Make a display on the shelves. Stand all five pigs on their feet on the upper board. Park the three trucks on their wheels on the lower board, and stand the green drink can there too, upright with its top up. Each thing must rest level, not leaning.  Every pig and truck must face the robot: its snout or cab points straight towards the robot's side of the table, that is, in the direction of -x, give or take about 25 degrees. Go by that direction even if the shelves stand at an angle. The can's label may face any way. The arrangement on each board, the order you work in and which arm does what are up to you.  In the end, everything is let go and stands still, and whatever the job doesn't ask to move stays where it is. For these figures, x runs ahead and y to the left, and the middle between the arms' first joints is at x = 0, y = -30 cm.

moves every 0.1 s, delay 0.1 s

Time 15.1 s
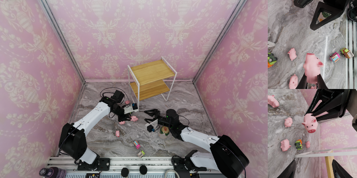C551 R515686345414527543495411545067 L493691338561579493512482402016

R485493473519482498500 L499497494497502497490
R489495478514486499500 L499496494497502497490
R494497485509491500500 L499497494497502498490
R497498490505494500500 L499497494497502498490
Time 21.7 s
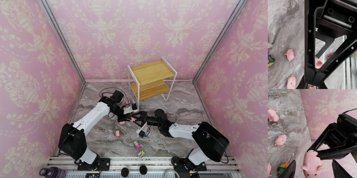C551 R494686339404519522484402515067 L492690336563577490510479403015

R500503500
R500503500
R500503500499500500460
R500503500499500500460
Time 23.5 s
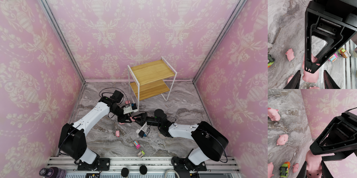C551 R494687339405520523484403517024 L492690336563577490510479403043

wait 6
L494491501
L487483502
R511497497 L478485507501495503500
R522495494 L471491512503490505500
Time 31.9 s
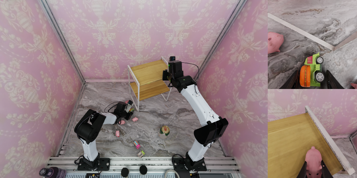C551 R558641403505549587600499495024 L490727372547569555577498437051

R498502500
R498502500
R498501500
hold
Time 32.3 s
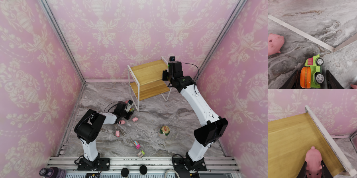C551 R557642404504549587600499495024 L490726372547569556577499437051

R499500498
R499499498
R499499498
R499499497
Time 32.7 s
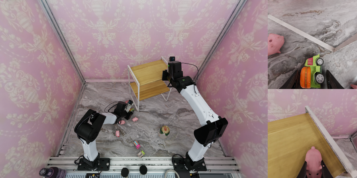C551 R557642404504548587600500495024 L490726372547569556577499437051

R499499497
R499499497
R499499497
R499500497
R499499497
R499499497
R499499497
R499499497
R499500497
R499499497499499500533 L500500499500500500460
R500500498499499500533 L500500500500500500460
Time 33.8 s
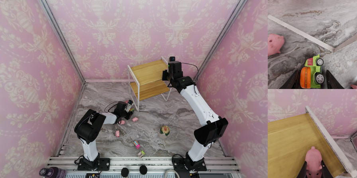C551 R557642404504548588600500495026 L490726372547569556577499437043

R500499498499499500527 L500500499500500500465
L500500499500500500465
R501499498 L500500499500500500465
R501499498
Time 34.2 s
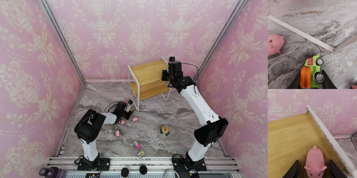C551 R557642404503549587600500496055 L490726372547569556577499437036

R501498499
R501498499
R501498499
R501498499
R501498499
R501492489 L498489498
R500485480 L497477496
R496480464500499501500 L496458490501503499490
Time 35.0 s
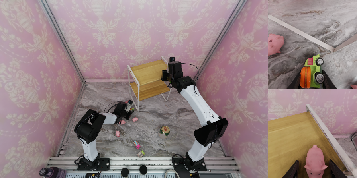C551 R557642403503550587600500496055 L490726372547569555577498437036

R492476452499497501500 L495440487504505498490
R478499450494489505500 L501441477510514493490
R467526455488482509500 L506451467514523491490
R459552461482477511500 L511469464517529491490
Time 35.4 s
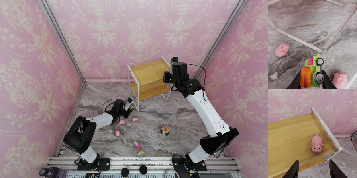C551 R554634389496549587600503503055 L490710367554563556573499431036

R452561464479474513500 L516476467520532490490
R449558460479472516500 L523469476525533488490
R450549455481471518500 L525461480530533487490
R452540449482472520500 L525455482533533486490
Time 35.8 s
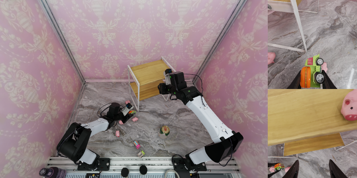C551 R545651379475563574597513521055 L493707358571554546554501416036

R453534447483472522500 L523453481535533486490
R455529445483473523500 L522455481536532486490
R459527443483473523500 L521459480536531487490
R465520447484476522500 L522467481535530488490
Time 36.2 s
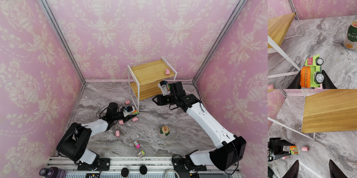C551 R535666363448569550585536539055 L501696353589532533528519406036

R469514452486479520500 L523471483534529489490
R475506463490484516500 L523474488532525490490
R480503471493487513500 L522472493531522490490
R485499482496491510500 L518476493526517492490
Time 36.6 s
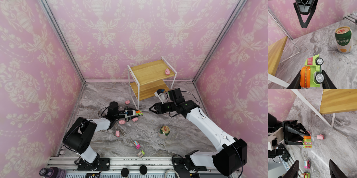C551 R528673349429565528569556546055 L507691350598516515507542410036

R489498489498494507500 L513481493520514493490
R492498493499496505500 L507487494514509495490
R493499495499497503500 L504491496509506497490
R494500495499498502500 L502494497506503498490
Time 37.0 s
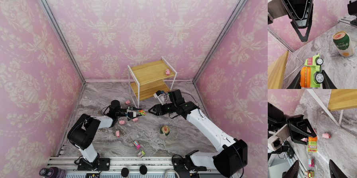C551 R525673346424561522563561548055 L512686349600507503498558419036

R495501496499498502500 L502495499505502499490
R495501496499498502500 L502495499504502499490
R495500496499498502500 L502496499504502499490
R495500496499498502500 L502496499503501499490
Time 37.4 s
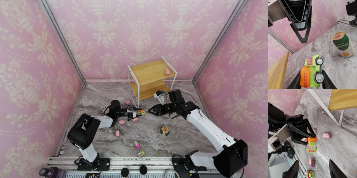C551 R525673345424561522563561548055 L512685348600507501497560420036

R495501496499498502500 L502497500503501499490
R494501496499498502500 L502497500503501499490
R495501496499498502500 L501497500503501499490
R495501496499498502500 L501497500503501499490
R495501496499498502500 L501498500503501499490
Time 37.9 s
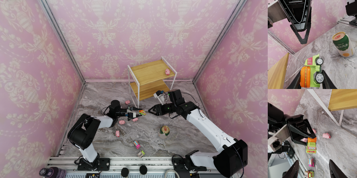C551 R525673346424561522563561548055 L512685348600506501497561421036

R495501496498498502500 L501498500
R495501496499498502500 L501498500
R495501496 L501498500
R495501496 L501498500
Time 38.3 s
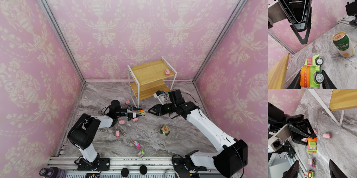C551 R525673345423560522562562548055 L512685348600506501497561421035

R496501496 L501498500
R496500497 L501498500
R496501497 L501498500
R496501497
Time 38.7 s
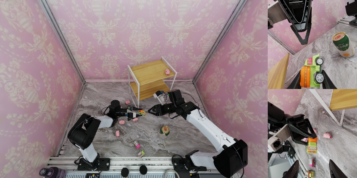C551 R525673345423560522562562548055 L512685348600506501497561421035

R497501497
R497501497
R497501497
R497501497
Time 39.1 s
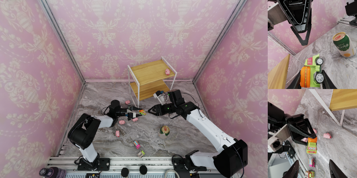C551 R525673345423560522562562548055 L512684348600505500497563422035

R497501497
R488509500497500504500
R481514503495502505500
R481514504495502505500
R482512508497502504500
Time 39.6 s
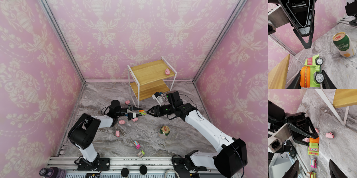C551 R522676344421558519560565547055 L513684348600505500497563422035

R483511510499502502500
R484512509
R486512509
R490512510
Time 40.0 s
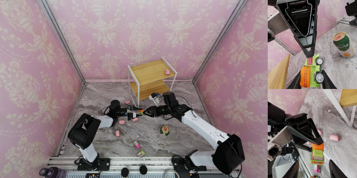C551 R517677344419556518557568546055 L513684348600505500497563422035

R494511510500503499500
R494511509500503498500
R494512509500503498500
R493513508500503498500
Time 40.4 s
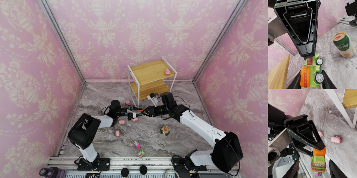C551 R514679345418555518556569546055 L513684348600505500497563422035

R494513508500503497500
R497512508500503497500
R499510508500502497500
R500508508500502498500
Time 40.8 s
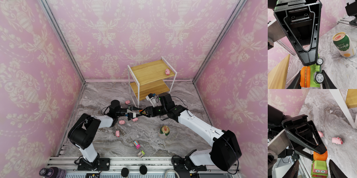C551 R512680345418555518556569546055 L513684348600505500497563422035

R501508507500502498500
R501507507500502498500
R501507507500502498500
R501508507500502498500
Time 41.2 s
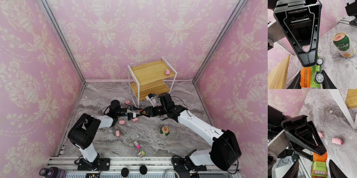C551 R512680346418555518556569546055 L513684348600505500497563422035

R501508507500502498500
R501508507500502497500
R501508506499502497500
R501508506499502497500
R501508506499502497500
R501508506499502497500
R501508506499502497500
R501506506500502498500
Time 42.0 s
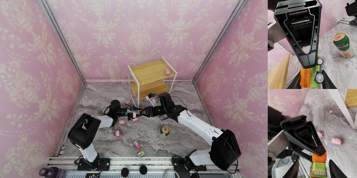C551 R512681346419555518557569545055 L513684348600505500497563422035

R501502504
R501499503
R501498502
R501498502
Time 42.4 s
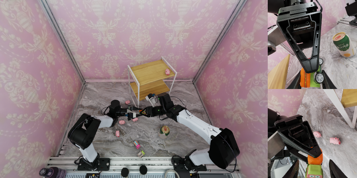C551 R512683347420557519559568544055 L513684348600505500497563422035

R501498502
R500498502
R500498502
R500498502
R500498502
R500498502
R500498501501500500460
R500498501501500500460
R500498501501500500463
R500498501501500500474
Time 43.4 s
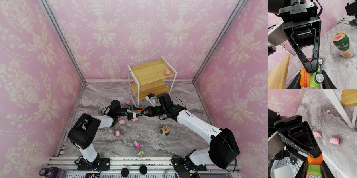C551 R512683347420557519559568544028 L513684348600505500497563422035

R500498501501500500474
R500498501501500500474
R500498501
R500498501
R499498500
R499498501
R500498501
R500498501
R500498501
R500498501
R500498501
R500498501
R500498501
R500498501
R500498500
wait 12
L500501500500500501518
L500501500499500501518
L500500500500500500517
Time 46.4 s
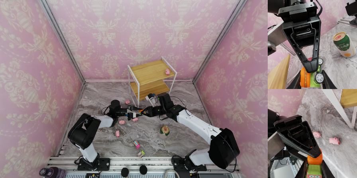C551 R512683347420557520559567544028 L513684348600506500497563422044

hold
L500498500
L500498500
L500498501
L500498500
L500498500
L500498501
L500498500
L500498500
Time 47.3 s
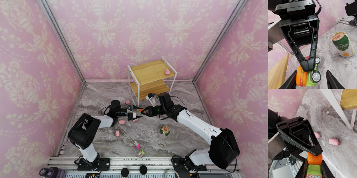C551 R512682347420557520559567545027 L513685348600506500496562421052

R508495497 L489497500
R517489495 L478497500
R530484500504503497490 L479502497496502500500
R539482508510507494490 L484506493490504500500
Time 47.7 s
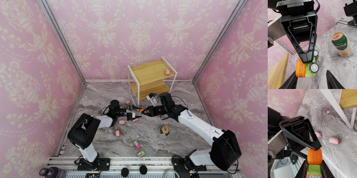C551 R514680347420556521559567544027 L510685348600506500496561421052

R541486519517512489490 L512514484482508501500
R539492528522516485490 L533524480474510501500
R539499536524520482490 L548532475470511503500
R541503543525523481490 L553530475471509503500
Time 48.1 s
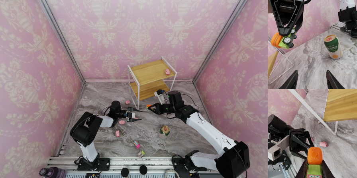C551 R524673351425555536566558548027 L512690344599507492490548413052

R543506550526526481490 L549522477474506503500
R543505555526527482490 L547520479476504503500
R543504559527529482490 L538517482480502503500
R543503563527530483490 L532515485483501502500
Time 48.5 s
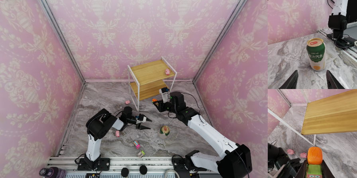C551 R536672363447553566585533542027 L530704331596509474473513405052

R543508563526532484490 L522508491488499501500
R544512560524533485490 L517504496492498500500
R541509549522530487490 L510498501497497499500
R539503540520528489490 L506495505500496498500
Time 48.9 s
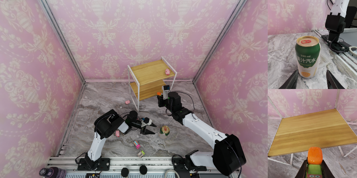C551 R546676380474542587596513523027 L536709325595508469469497405052

R533498528517523492490 L504495507502496497500
R529497520514519494490 L503495507503496497500
R522500512509513495490 L503496506503497497500
R516503507505509496490 L503496506503497498500
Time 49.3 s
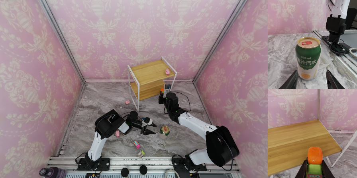C551 R552676387491531595600504508027 L537708325595508469470495405052

R512506504502507497490 L503497505503497498500
R510510503500505497490 L502497505503497498500
R509512502499505497490 L502497505503497498500
R508513502499504497490 L503497505503497498500
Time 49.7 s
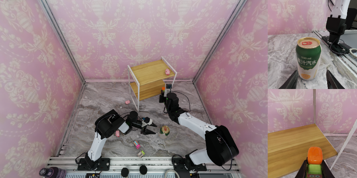C551 R554674388496525597600504503027 L537708325595508470470495405052

R508513502499504497490 L503497505503497498500
R508514502498504497490 L502497505503497498500
R508514502498504497490 L502497505503497498500
R508514502498504497490 L502497505503497498500
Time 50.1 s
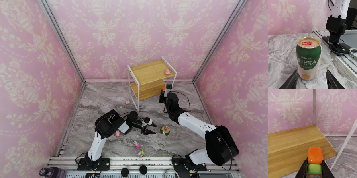C551 R554673388496525597600504503027 L537708325595508470470495405052

R508514502498504497490 L502497505503497498500
R508514502498504497490 L502497505503497498500
R508514502498504497490 L502498504503498498500
R508514502498504497490 L502499503
R507512501498503497490
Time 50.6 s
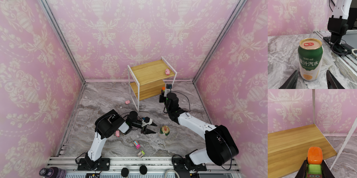C551 R554674389497525597600503502027 L537708326596507472472498404052

R505508501499502498490
R503502500
hold
hold
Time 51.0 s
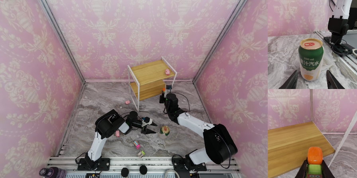C551 R556677389499527596600501500027 L538708326596507472472498404052

hold
hold
hold
hold
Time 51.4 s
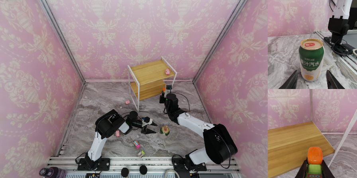C551 R556677389500527596600501500027 L538708326596507472472498404052

hold
R501501510498496499490 L505508500499504500537
R501502520497492499490 L510515501499507500537
R500501529496489500490 L512524499499507500520
R494497532496485500490 L510527494499506501500
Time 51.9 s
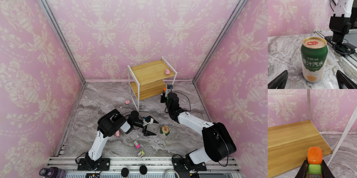C551 R558679391500528596600500500027 L540710328596506471471499404089

R488497529497485501490 L512522489499504500500
R486501525497486501490 L515514488500503499500
R485504517497489501490 L514506492
R487504509497491500490 L513501495
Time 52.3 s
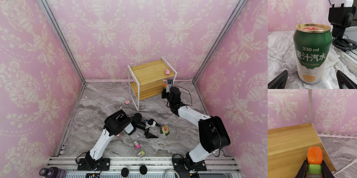C551 R560680401491531595600500509027 L545719325594507466466497406089

R489501504499494501490 L512499498
R491498502500495501490 L511500498
R493499503500496501490 L510501498
R493499503500497501490 L509503498
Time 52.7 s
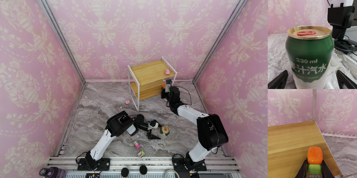C551 R558682402488533594599500512027 L548719323593506465465499406089

R494498503500497501490 L505503500
R494498502500497501490 L505503500
R494498502500497501490 L506503499
R494498502500497501490 L507503499
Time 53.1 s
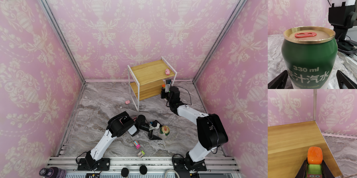C551 R558682403488533594599500513027 L551719322594506465465500406089

R494498502500497501490 L505503499
R494498502500497501490 L502503500498500502500
R494498502500497501490 L499504501497499502500
R495498502 L499504501497500503500
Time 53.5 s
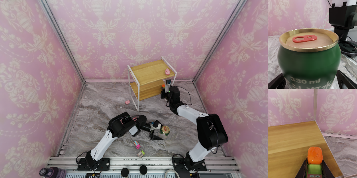C551 R558682403488532594599500513027 L553719322594505465465501406089

R496498502 L499504501497500503500
R497498501 L499504500497500503500
R499498500 L499503501498499502500
L499503501498499502500
